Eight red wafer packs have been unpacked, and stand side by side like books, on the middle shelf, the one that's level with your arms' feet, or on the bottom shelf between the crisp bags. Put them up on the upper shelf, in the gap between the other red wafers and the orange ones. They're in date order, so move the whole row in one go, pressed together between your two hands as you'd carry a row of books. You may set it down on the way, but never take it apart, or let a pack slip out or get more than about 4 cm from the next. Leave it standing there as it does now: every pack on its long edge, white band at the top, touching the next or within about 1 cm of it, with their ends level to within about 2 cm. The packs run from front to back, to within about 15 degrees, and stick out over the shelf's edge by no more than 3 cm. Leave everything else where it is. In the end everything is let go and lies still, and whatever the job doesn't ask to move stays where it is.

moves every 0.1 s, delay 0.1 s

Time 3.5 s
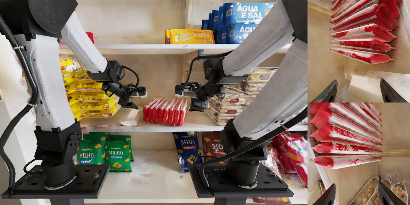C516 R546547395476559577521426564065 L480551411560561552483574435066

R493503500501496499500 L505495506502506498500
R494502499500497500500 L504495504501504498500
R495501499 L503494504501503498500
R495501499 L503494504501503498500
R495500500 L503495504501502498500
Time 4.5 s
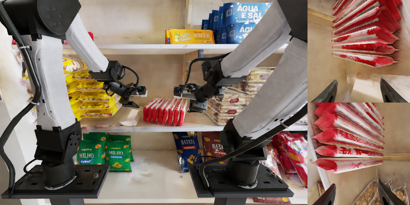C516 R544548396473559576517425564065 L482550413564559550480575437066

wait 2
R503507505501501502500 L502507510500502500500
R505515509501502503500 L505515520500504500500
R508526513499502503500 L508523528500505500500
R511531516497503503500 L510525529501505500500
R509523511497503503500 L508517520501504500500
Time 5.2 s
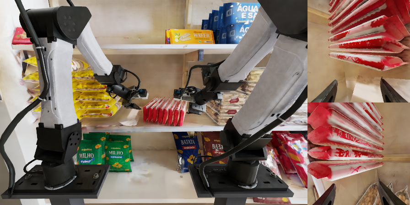C516 R545552400472556578519423561065 L484556420565559547478574437066

R508523514497501503500 L510516520501503500500
R508522522 L513517524502503499500
R508520519 L512515519
R502511521500498503500 L513516511499503498500
R497500528505496504500 L516512510499505497500
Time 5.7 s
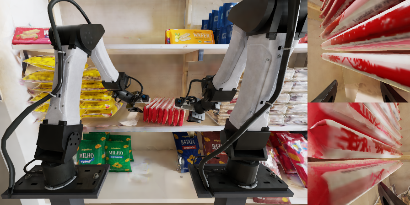C516 R547564405471559575522427565065 L486564430566559546477575438066

R493497525505496504500 L520507506499505496500
R490497517503497503500 L521505497498506496500
R487492513503497503500 L525501490499506496500
R484490513503496504500 L526498490499505496500
R481488511503494504500 L528499485498507496500
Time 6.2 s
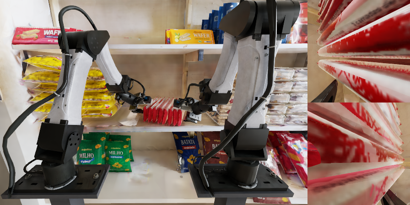C516 R544566410465555576521426564065 L491566432571556543476576439066

R479487509503493505500 L529500481496508495500
R476484507504491506500 L532498477496511493500
R471482505504488507500 L538496472495514491500
R466479504505485508500 L543493468496516490500
R462475503506483509500 L548490465496519489500
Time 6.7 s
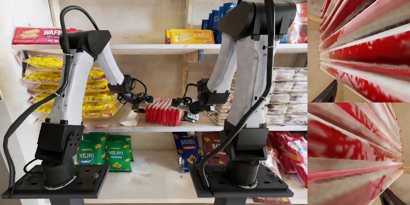C516 R541566411463554575522426564065 L494565431573555541476576439066

R461475500507480509500 L545489461496517489500
R460475497507478509500 L541488458497515489500
R458475492507475509500 L537489451496512489500
R456476487507472509500 L532488444495509490500
R455476482507470509500 L530488439494508490500
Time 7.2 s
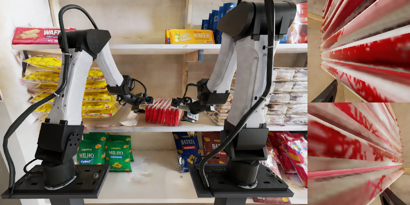C516 R540566411460554574521427565065 L493565429572554545479578441066

R455476479506469509500 L530488438494508489500
R456477476506470510500 L530487438494509488500
R456477474506470510500 L530487439495510488500
R457477472506470510500 L530487440495510488500
R457477470505470510500 L530486441495511487500
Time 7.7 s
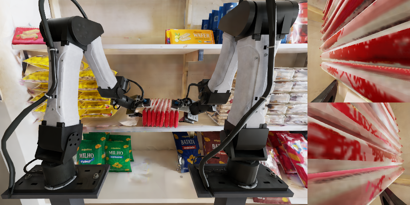C516 R536566407450554568512427567065 L487565418566553553488577438066

R458477470505470511500 L530486442496511487500
R458478470505470512500 L529485444497511487500
R460478471505472512500 L530486448497512487500
R461479472504474512500 L531487452497513488500
R468482478503480510500 L530490462497513490500
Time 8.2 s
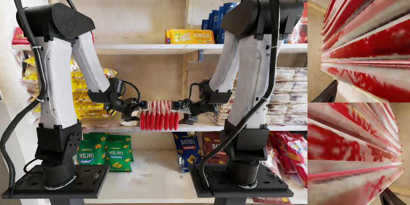C516 R533566402441554560503427568065 L483565407562552559496577436065

R475484483503484508500 L527493470497512492500
R483487489503489506500 L521495478498509494500
R490489494503493504500 L515498483498505496500
R497491497502495503500 L507500486498503497500
R502492499502496502500 L502501489498502497500
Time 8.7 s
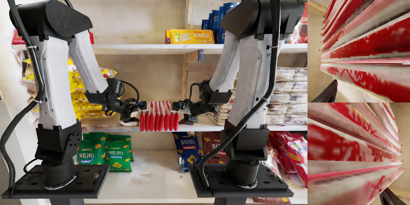C516 R532566402440553559502427568065 L482565405561552559497577436065

R506492501503497501500 L498502490498501498500
R509493504503499500500 L495503492
R508494505 L496503492498501499500
R508494508 L497503495
R506494510 L499503497499501500500
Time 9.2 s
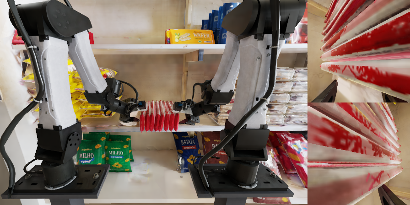C516 R534566401438552559501426567065 L481565405563551559498576435065

R506493512 L500502501499502499500
R506493514 L500502504
R506494514 L501501506499503499500
R506495512 L501501504
R505496510
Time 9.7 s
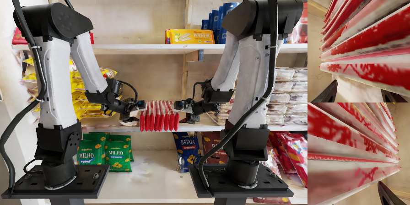C516 R534565403438552559501426567065 L481565406564551557498576435065

R505496508 L501501498
R504496507 L500501497
R504495507 L500502498
R505495507
R504496506
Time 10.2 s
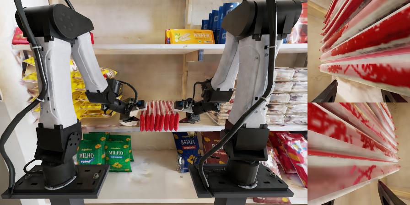C516 R535565404438552559501425567065 L482565407565551556497575434065

R502498504
hold
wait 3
R495500500 L502501499
R490500500500500501500 L505501498
R482498497500497503500 L514498495500503499500
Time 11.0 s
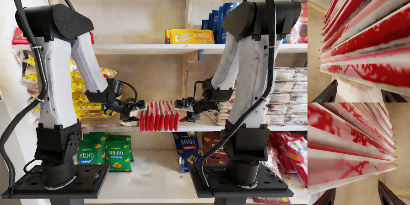C516 R535564405438551559501425566065 L482565407565551556497575434065

R475497493499495505500 L522496492500506497500
R472495488498491507500 L528492487500510495500
R468492483499487509500 L535488483501514492500
R464487481501484510500 L540482481502517491500
R459482479502481512500 L545477479503520489500
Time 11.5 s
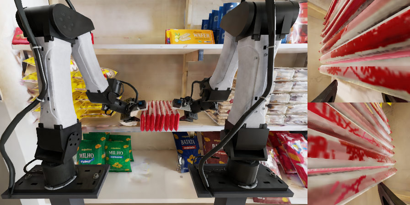C516 R533563406437550559502425566065 L482565406566551555497575434065

R458478477503480512500 L543472477504520489500
R458474475503480512500 L543468476504520488500
R458469471503480512500 L541464472504520488500
R457465467503480512500 L539460468503520488500
R456460463503480513500 L538455463504520488500
R456458460503480513500 L537453461504521488500
R456458456502480513500 L536453457503521487500
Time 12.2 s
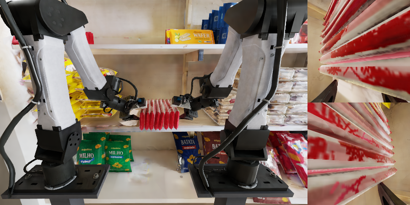C516 R532559403437551558501426567065 L482562403565552555497575433065

R456458454502480513500 L535453456503521487500
R456458453501479514500 L534453454503521487500
R456459452501479514500 L534454453502522487500
R457459451500479515500 L533455453501522486500
R457459451500479515500 L533455453501522486500
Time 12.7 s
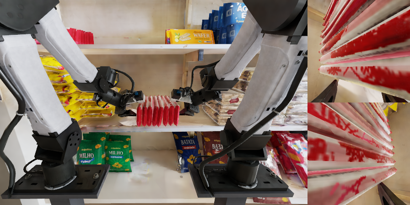C516 R529551394437553556501428569065 L480553394564554554497572431065

R458460450500479515500 L533456452501522485500
R458459451499479515500 L532456452501522485500
R459459451499480516500 L532455452500522484500
R460457452498480516500 L532454453499521484500
R461453454499480517500 L532450455500521483500
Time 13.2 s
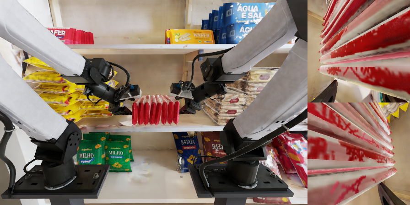C516 R527546382436557551500433574065 L477548382564559549496567426065

R462449457499480517500 L532446458500521482500
R463445461500481517500 L532441461501521482500
R463443461500481517500 L532440462501520481500
R464444460499482517500 L531440461500520481500
R465444460498482518500 L531439460499519480500
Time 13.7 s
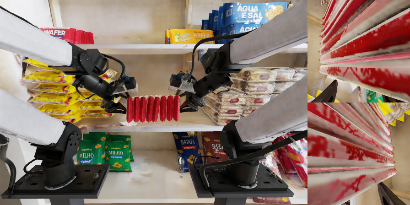C516 R525539372435562544500442581065 L475542371564564543497558419065

R466443460497482518500 L531438461498519480500
R467442460496483518500 L531437461498518479500
R468441461496483518500 L531436462497518479500
R469441461495484519500 L530436462497518478500
R470440462495484519500 L530434463498517478500
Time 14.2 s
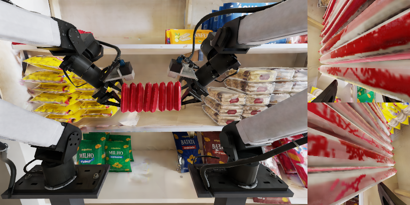C516 R523529362435567536499452588065 L474532361564568535497548412065

R471439462495485519500 L530434464498517477500
R471438464496485519500 L530432465499516477500
R472438465496485519500 L530430466499516477500
R473437466497486519500 L530429468500516476500
R474438469497486519500 L530430470500516476500
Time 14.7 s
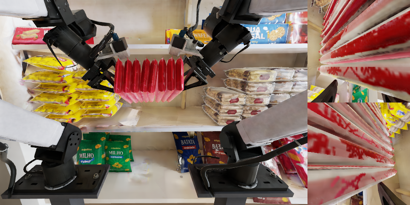C516 R522515354434569531499458591065 L473518352566569531498542409065

R475438471498486518500 L530430473502517476500
R475438472500486518500 L530429474503517475500
R476437475502486518500 L530427476505517476500
R477437476503486518500 L530426477507517476500
R477436478505486517500 L530426479509518476500
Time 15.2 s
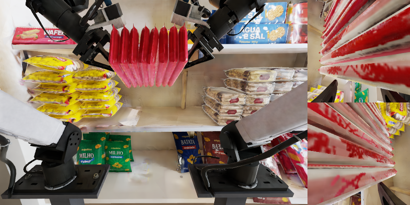C516 R523498349433568532499457590065 L473501348569566530499543410065

R477436480507485517500 L529427480510518477500
R477436482509485517500 L528426481512519478500
R476436485511484516500 L528425482514519478500
R476436488514483515500 L527425485517520479500
R475437491516482514500 L526426485519520481500
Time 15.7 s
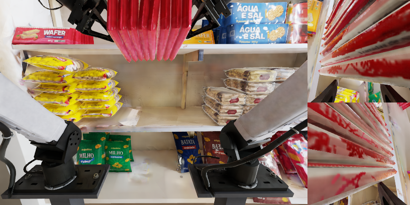C516 R523477349433561542501443582065 L474480349572557539499557418065

R473440495517481513500 L524429487520520483500
R471443497517481512500 L523433488521520484500
R465449503517479511500 L519438491521518486500
R461453507517479510500 L516441494522517488500
R455460511515478510500 L513448497520515490500
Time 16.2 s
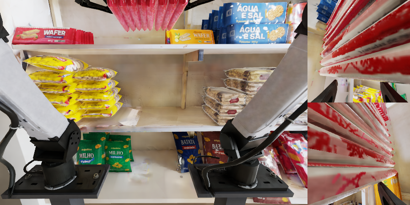C516 R522458356431548555499424565065 L472461355571545554500577436065

R452468512512478509500 L512456499518515491500
R455476504507478508500 L517464493514517491500
R453481503505478508500 L517468494512517491500
R449482503505477508500 L517469496513516492500
R450483499504476509500 L519470493513517492500
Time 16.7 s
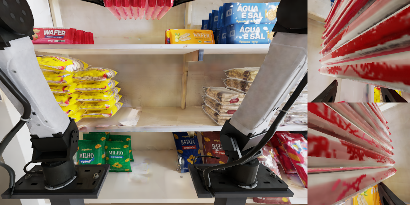C516 R514451370430540559496415553065 L465453366562540567502585447065

R449488500502477508500 L520474496511518492500
R445490499501477508500 L519476501510518493500
R447489494501477509500 L522475498510519492500
R445492495499477508500 L524477500509520492500
R443495496498477508500 L526477502509522492500
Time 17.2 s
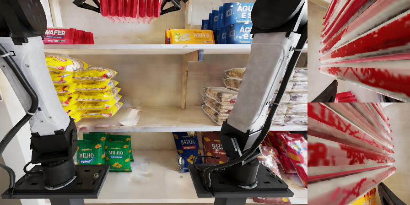C516 R506452385432540561494414550065 L457454379554541573503586449065

R445493491498477509500 L529475500510522492500
R444496491497478509500 L530478504509523492500
R442497491496479509500 L532479506508524491500
R444495486496479509500 L534478502509524491500
R444498487495480509500 L534482505508524491500
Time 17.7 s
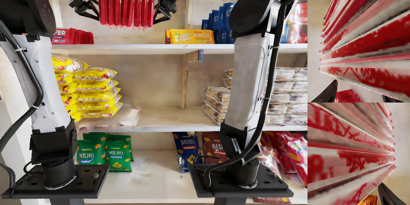C516 R500456398435543563495415552065 L451457392551545573502585447065

R444500487495481509500 L535484507507524491500
R445498485495482509500 L537483505506524491500
R445501486494483509500 L537487508505523490500
R445503487493485508500 L538491510503523490500
R448499480494483509500 L541488502504522490500
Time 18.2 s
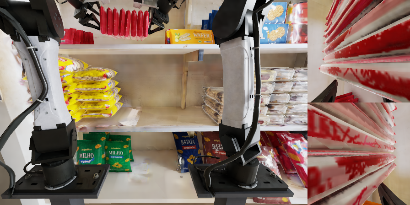C516 R496463409442549565497419558065 L447462404551549570500582443065

R449499479494483509500 L542489501503522489500
R450499478494484509500 L545490499503522489500
R450501478494485509500 L545492500502522489500
R450504478494485508500 L546494500501521489500
R450510476493483508500 L546495496501520489500
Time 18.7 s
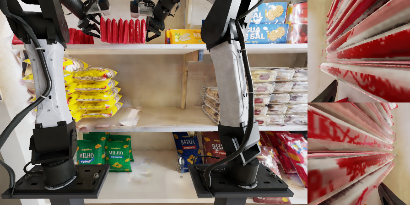C516 R494469415448555566499423563065 L444469413552553567499579438065

R450518476492482507500 L546500493500519489500
R457518479492484505500 L541502494499516490500
R464518480492486504500 L536502492498513492500
R473514485493490502500 L527499492498509495500
R480512489494494501500 L520499494498506497500
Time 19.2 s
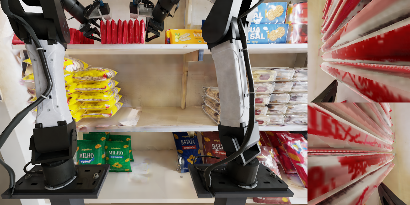C516 R494469416449553567500422562065 L444471416552554566498578438065

R485510493494496500500 L515499497498504498500
R490509494495498500500 L510498498499503499500
R493505496497499500500 L506498499499502499500
R496503496498500500500 L504498500499502500500
R499502498499501499500 L501499500500501501500
